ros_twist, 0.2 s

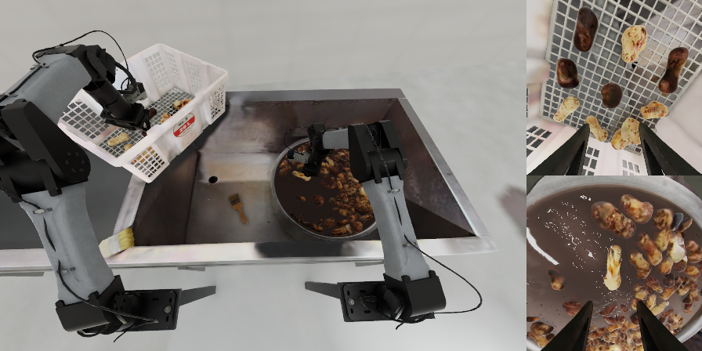R 487 -232 -200, 10 4 -99, 93 -35 8, 60. L 507 390 70, 14 3 -99, -17 -98 -5, 64. Camera 59 -2 564, 47 -3 -88, -3 -100 1

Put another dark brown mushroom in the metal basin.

right_twist: {linear: {x: -0.002, y: 0.003, z: 0.001}, angular: {x: 0.00, y: 0.00, z: 0.00}}
right_gripper: {position: 0.060}
left_twist: {linear: {x: 0.041, y: 0.010, z: -0.013}, angular: {x: -0.03, y: -0.14, z: 0.40}}
left_gripper: {position: 0.068}
